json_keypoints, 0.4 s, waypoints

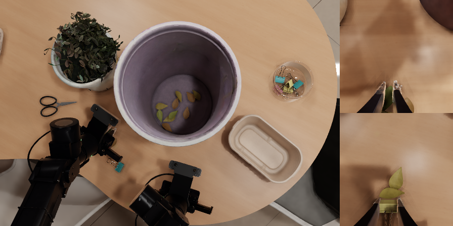R 368 44 13, 34 -12 -93, -25 -97 3, 24. L 513 251 12, 45 -29 -84, -55 -84 0, 11. Camera 452 13 857, 13 9 -99, 4 -100 -8
{"right": {"points": [326.6, 58.5, 125.3, 373.5, 65.9, 12.8, 362.2, 23.0, 14.1]}, "left": {"points": [459.3, 286.8, 113.5, 504.3, 238.4, 12.1, 521.5, 264.5, 12.1]}}

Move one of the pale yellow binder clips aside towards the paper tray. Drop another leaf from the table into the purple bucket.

{"right": {"points": [306.7, 64.3, 177.9, 350.8, 60.5, 65.9, 345.8, 41.2, 66.4]}, "left": {"points": [441.2, 295.6, 167.8, 487.2, 253.2, 65.0, 498.0, 270.0, 64.8]}}
